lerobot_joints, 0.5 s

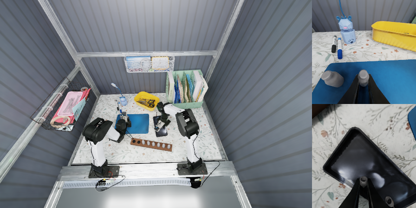R joints 26 121 87 -60 -8 -115, 327 -121 17, -14 10 -98, 64 77 -2, 15. L joints -21 116 29 64 -17 -5, 420 197 30, 93 -4 -36, -5 -100 -1, 20. Camera -130 -60 892, 63 -1 -77, -3 -100 -1
{"right_j1.pos": 25.7, "right_j2.pos": 120.8, "right_j3.pos": 86.6, "right_j4.pos": -60.4, "right_j5.pos": -7.9, "right_j6.pos": -115.1, "right_grip.pos": 16, "left_j1.pos": -20.5, "left_j2.pos": 115.5, "left_j3.pos": 29.5, "left_j4.pos": 64.3, "left_j5.pos": -16.7, "left_j6.pos": -4.7, "left_grip.pos": 21}

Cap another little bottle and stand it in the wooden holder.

{"right_j1.pos": 28.5, "right_j2.pos": 114.8, "right_j3.pos": 89.4, "right_j4.pos": -68.8, "right_j5.pos": -13.3, "right_j6.pos": -74.0, "right_grip.pos": 10, "left_j1.pos": -20.5, "left_j2.pos": 115.3, "left_j3.pos": 29.5, "left_j4.pos": 64.0, "left_j5.pos": -16.6, "left_j6.pos": -4.7, "left_grip.pos": 16}
